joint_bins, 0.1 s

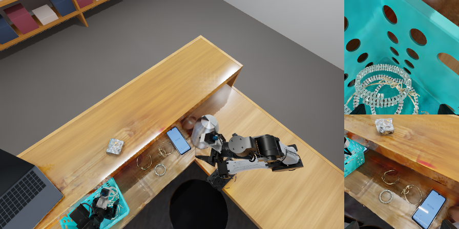R joints 50 44 86 -74 15 9, 146 -204 386, 72 47 -52, 54 -84 -1, 79. L joints 5 84 42 -27 34 54, 299 240 66, 35 -53 -77, -83 -56 1, 73. Camera 68 21 1092, 34 -30 -89, -67 -75 0

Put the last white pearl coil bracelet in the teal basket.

128 128 128 128 128 128 214 128 126 129 126 127 128 200
